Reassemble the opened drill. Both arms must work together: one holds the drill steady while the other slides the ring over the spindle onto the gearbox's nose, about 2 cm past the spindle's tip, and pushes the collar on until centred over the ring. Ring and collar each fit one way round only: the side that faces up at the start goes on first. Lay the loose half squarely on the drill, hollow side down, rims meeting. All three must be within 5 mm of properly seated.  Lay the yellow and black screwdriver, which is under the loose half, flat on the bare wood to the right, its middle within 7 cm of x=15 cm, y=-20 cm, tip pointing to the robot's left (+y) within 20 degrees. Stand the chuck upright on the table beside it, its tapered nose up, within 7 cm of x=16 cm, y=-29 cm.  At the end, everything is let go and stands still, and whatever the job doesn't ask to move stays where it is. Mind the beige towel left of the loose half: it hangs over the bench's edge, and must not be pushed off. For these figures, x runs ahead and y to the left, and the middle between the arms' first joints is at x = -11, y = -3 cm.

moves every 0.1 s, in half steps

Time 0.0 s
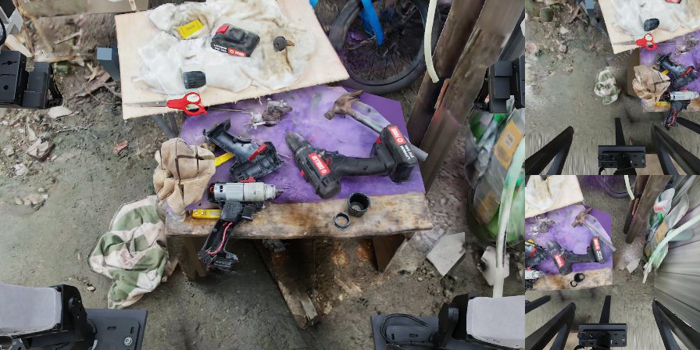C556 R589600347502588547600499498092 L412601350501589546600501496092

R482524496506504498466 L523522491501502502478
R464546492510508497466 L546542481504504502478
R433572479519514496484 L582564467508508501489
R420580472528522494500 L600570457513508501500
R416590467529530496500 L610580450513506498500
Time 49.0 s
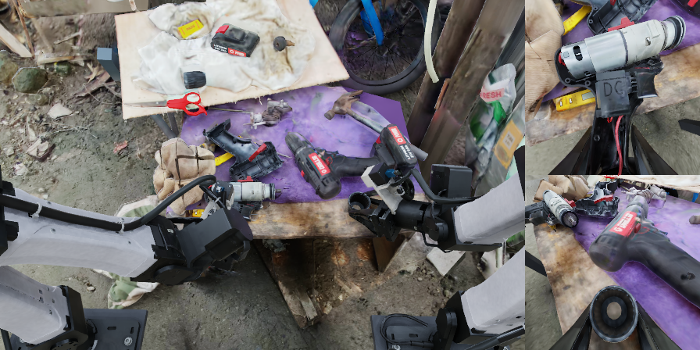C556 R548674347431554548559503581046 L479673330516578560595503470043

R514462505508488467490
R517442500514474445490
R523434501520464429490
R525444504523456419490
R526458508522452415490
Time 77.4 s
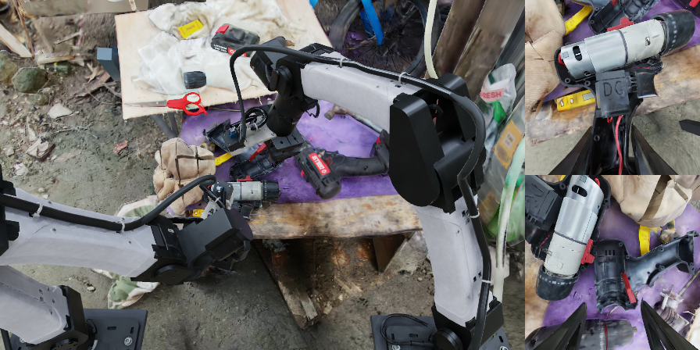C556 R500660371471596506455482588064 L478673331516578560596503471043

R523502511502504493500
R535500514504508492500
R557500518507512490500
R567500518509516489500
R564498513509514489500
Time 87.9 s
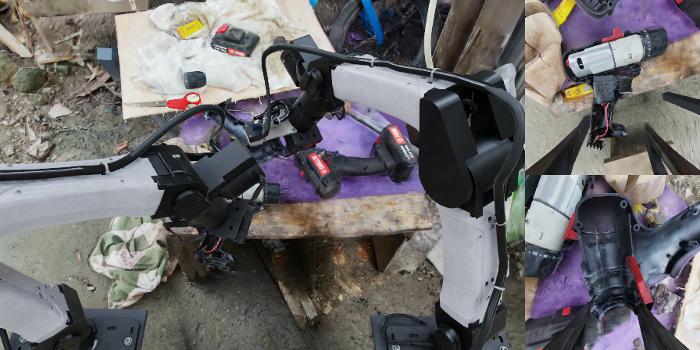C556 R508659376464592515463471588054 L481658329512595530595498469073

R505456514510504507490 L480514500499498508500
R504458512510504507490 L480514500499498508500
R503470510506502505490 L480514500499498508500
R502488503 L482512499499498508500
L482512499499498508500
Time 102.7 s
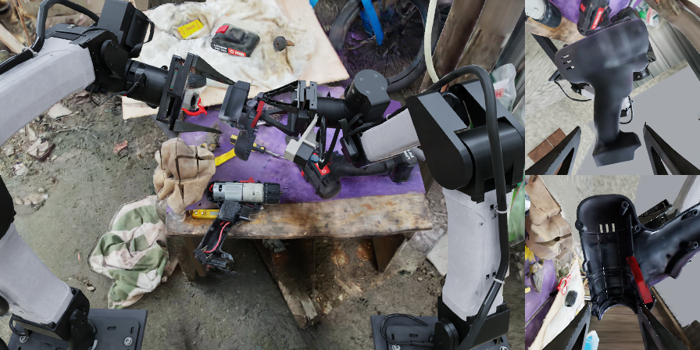C556 R497630376400492505507402483054 L486611356595529489527440576073

L526512481486502495500
L517516480483500497500
L512512479484500499500
L510508480486500498500
L513506481490502497500
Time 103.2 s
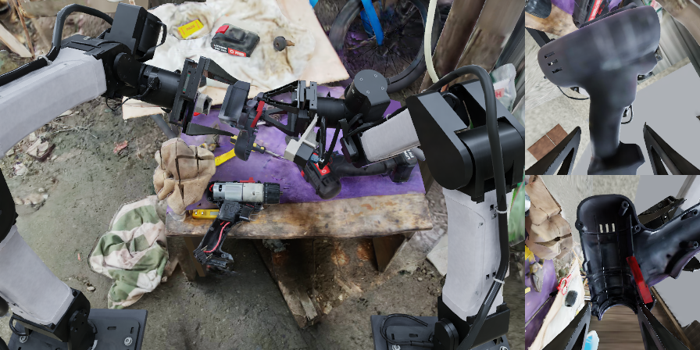C556 R497630376400492505507402483054 L491612355596526487526442577073

L509506479489502498500
L507506480490502500500
L507508482492500499500
L505508484494500499500
L500508483493500500500
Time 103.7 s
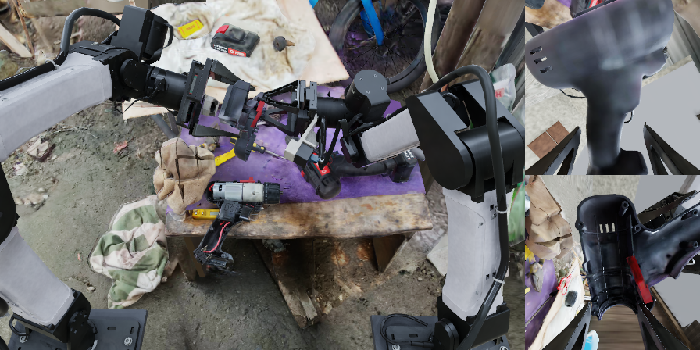C556 R497630376400492505507402483054 L493612354596524485527443578073

L495506484493498500500
L497506485
L495504484
L495502484
L495500484
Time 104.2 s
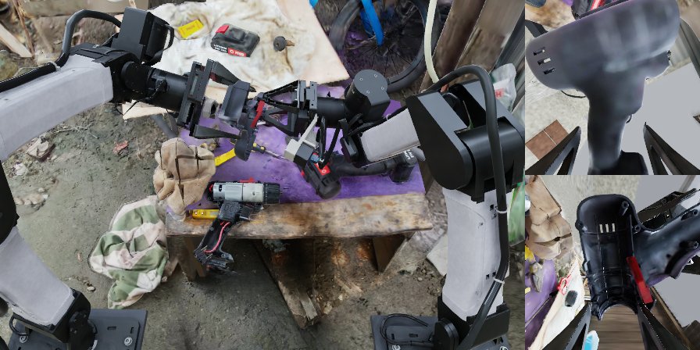C556 R497630376400492505507402483054 L493613354596524485526445579073

L495502484
L495500484
L495500484
L495500484
L495500484
L495500484
L495500486
L497500490
L499502491
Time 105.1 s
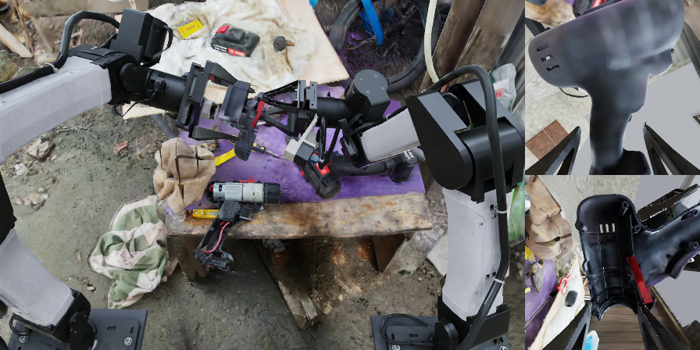C556 R497630376400492505507402483054 L493613353596524485526445579073

L497502490
L497502490
L497502490
L499502491
L499502491
L497502492
L496502491
L496502491500500500492
L497502490498500501492
L497500490498500501484
L497500492500500500484
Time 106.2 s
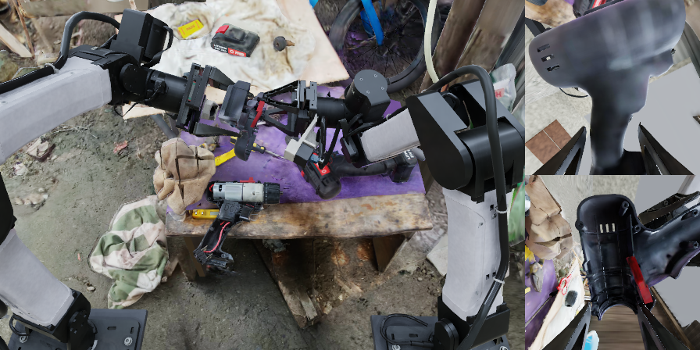C556 R497630376400492505507402483054 L493613353596524485526445579060

L497500492500500500484
L497500492500500500484
L497500492500500500484
L497500492500500500484
L497500492500500500492
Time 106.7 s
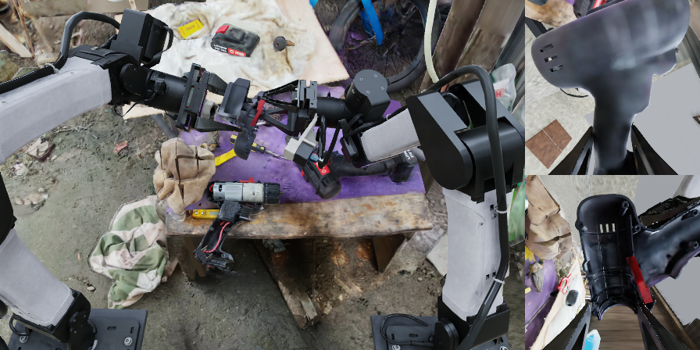C556 R497630376400492506507402484054 L493613353596524485526446580043

L497500492500500500492
L497500492500500500492
L497500492
L498500494
L498500494
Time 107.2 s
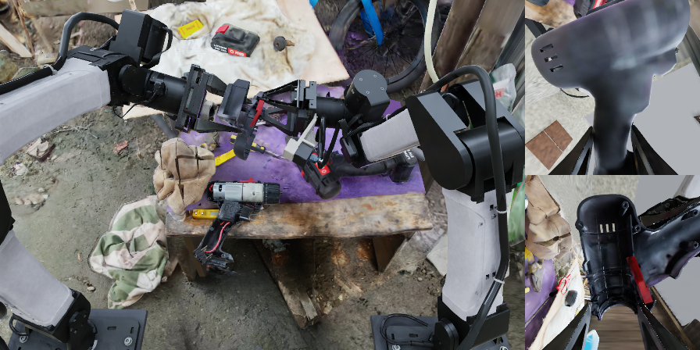C556 R497630376400492506507402483054 L493613353596524485526445579043

L499500496
L499500496
hold
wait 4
R500500500500500500514
R500500500500500500511
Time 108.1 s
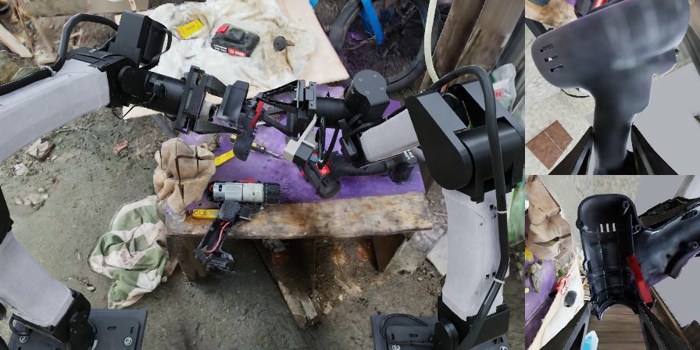C556 R497630375400492505507402482056 L492613352596524485526445579043

R500500500498500501507
hold
hold
hold
hold
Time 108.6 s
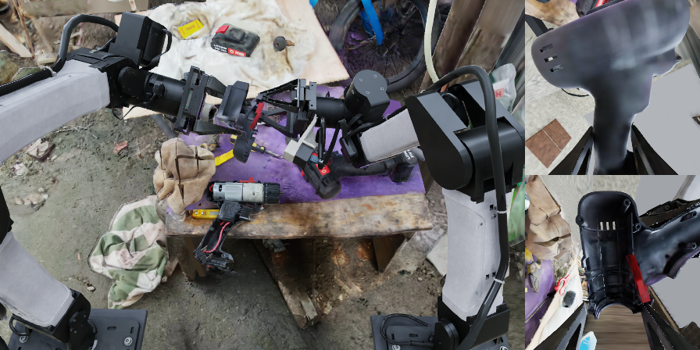C556 R497629375400492505507402481064 L492613352596524485526446580043

R500502503
R519504499
R538504495496500498500
R561510495488504494500
R578506502485508493500
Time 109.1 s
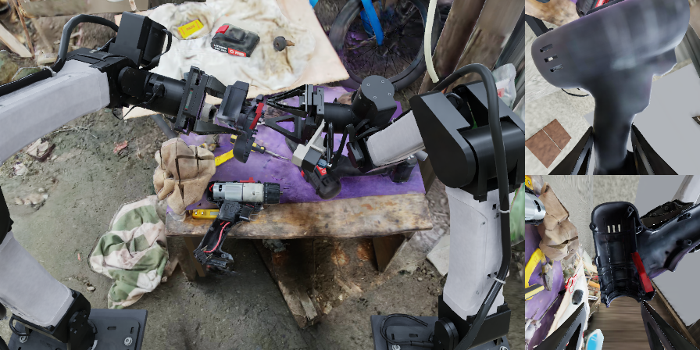C556 R503634375400494507505401488064 L492613352596524485526446580043

R566496516471522494500 L495512504514506512490
R548488529461534494500 L488526504528512524490
R521486532450542492500 L480542500555524534490
R508488539446548490500 L471562494575534542490
R503476552446554490500 L461578474581542547490
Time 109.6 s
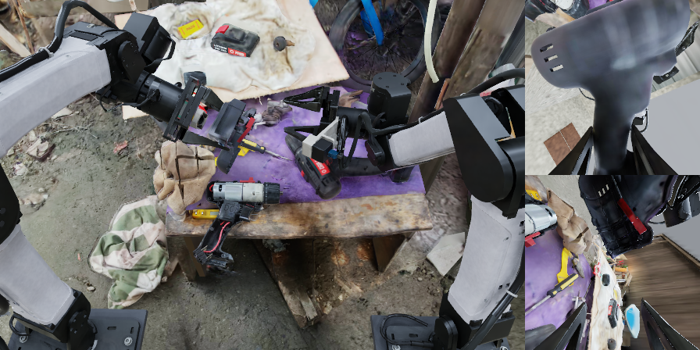C556 R510639378404510526497404528064 L488618345587543477545446571043

R502464560447556492500 L455584466584548550490
R500464562447556492500 L455580469583548556490
R502460563449558490500 L452576471581546557490
R498466556445558488500 L455578476576542561490
R494468549443560487500 L454584481570538563490
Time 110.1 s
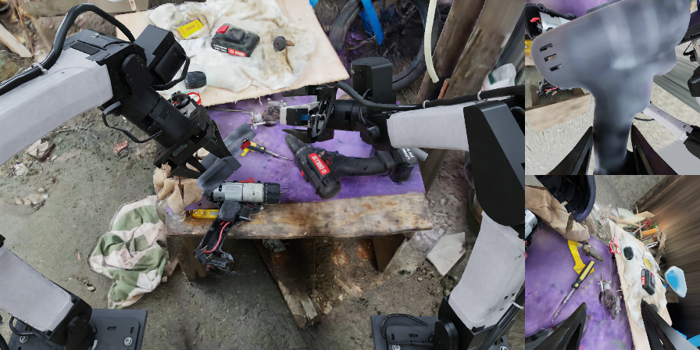C556 R510644384420542542502430572064 L483629336562576483578442523043

R487484544444560484500 L459584491572536564490
R483498537441560481500 L459580495570534565490
R474504529440560479500 L461576501568532567490
R468516521438560476500 L464574509568530567490
R456522507438558473500 L465574513569528564490
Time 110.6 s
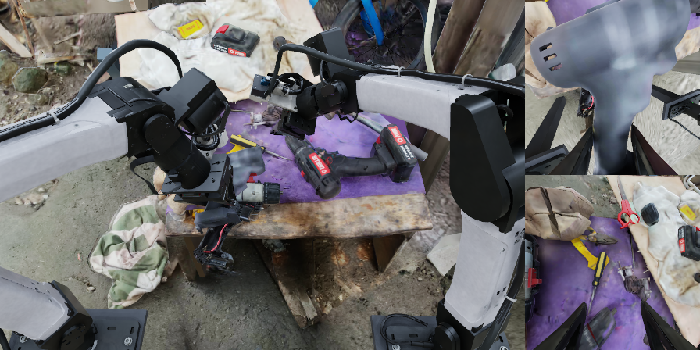C556 R504649385446576535519471594064 L482643329532595505593470479043

R447518502442556471500 L465572516568526562490
R442520498446554473500 L462574523555516552490
R439528498448554473500 L466576528542508541490
R458542503467542482500 L467564529527498527490
R473554510487528492500 L472556523517496520490
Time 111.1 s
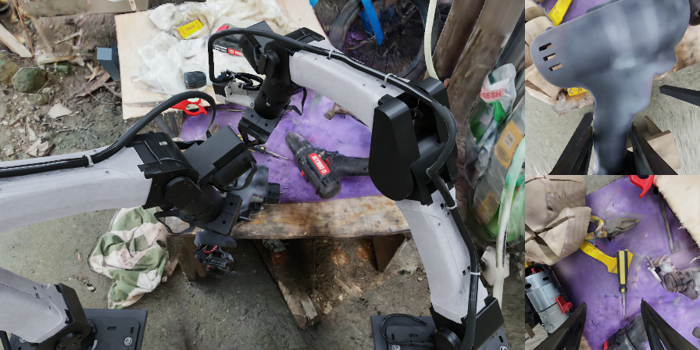C556 R494658381471595513543501590064 L480655329515596525593495463043

R493542508495516496500 L476542518511496515490
R496526508502508499500 L481534514508496511490
R498520501 L482526513507496510490
R500518497 L482522513507496510490
R500498500 L482518513505496511490
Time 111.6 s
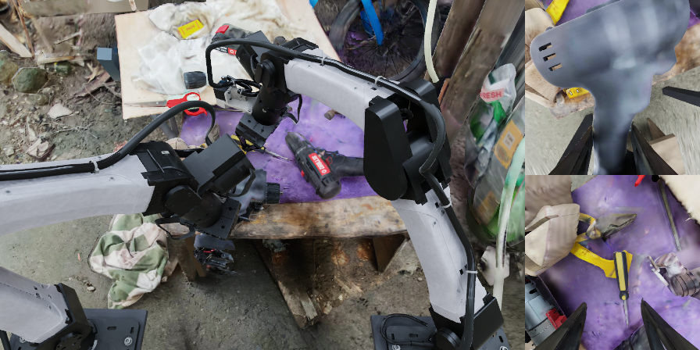C556 R493662382472595514548501588064 L479658329515595526593496464043

R498486504501500502500 L485516513507496510490
R498486504 L485514513507496510490
R496486505 L485514513507496510490
R496486505 L485514513507496510490
R496486505 L485514513507496510490
R496486505 L485514513507496510490
